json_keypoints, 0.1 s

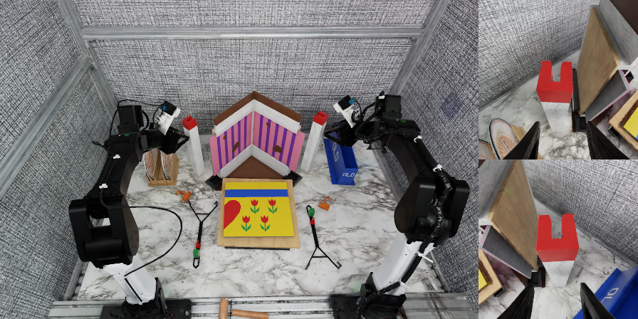R 497 -260 256, 59 60 -53, 70 -71 -3, 49. L 475 252 266, 65 -57 -50, -65 -76 2, 48. Camera -151 66 873, 65 -1 -76, -2 -100 0
{"right": {"points": [425.4, -331.9, 320.4, 472.4, -235.0, 257.4, 520.7, -284.0, 255.5]}, "left": {"points": [397.6, 320.9, 326.3, 453.1, 226.3, 266.9, 497.6, 278.0, 265.3]}}

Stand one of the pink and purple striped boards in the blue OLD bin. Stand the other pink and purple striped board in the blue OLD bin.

{"right": {"points": [404.3, -307.8, 324.9, 459.9, -213.6, 268.4, 498.1, -252.4, 267.7]}, "left": {"points": [373.9, 297.7, 319.2, 440.5, 206.0, 271.6, 475.1, 246.8, 271.5]}}
